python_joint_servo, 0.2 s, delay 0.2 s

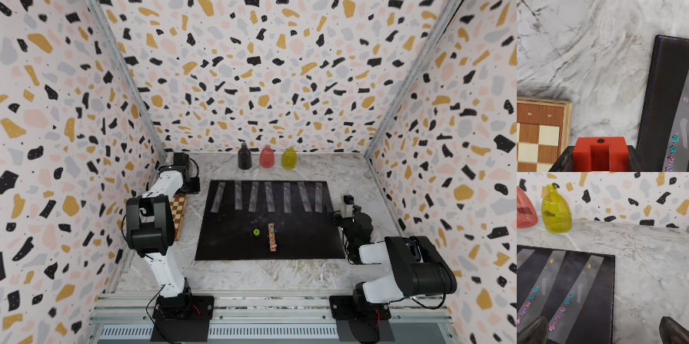R joints 1 87 12 59 -3 -5, 360 -288 93, 96 7 -27, 9 -99 6, 92. L joints 6 109 81 -39 -1 -2, 442 349 85, 39 5 -92, 14 -99 0, 36. Camera -122 60 878, 65 -1 -76, 0 -100 1
right.servo_j([0.022, 1.513, 0.211, 1.023, -0.046, -0.083])
right.gripper.move(0.092)
left.servo_j([0.103, 1.907, 1.413, -0.683, -0.022, -0.042])
left.gripper.move(0.036)

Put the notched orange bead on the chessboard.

left.servo_j([0.334, 1.795, 1.243, -0.619, -0.017, -0.035])
left.gripper.move(0.025)
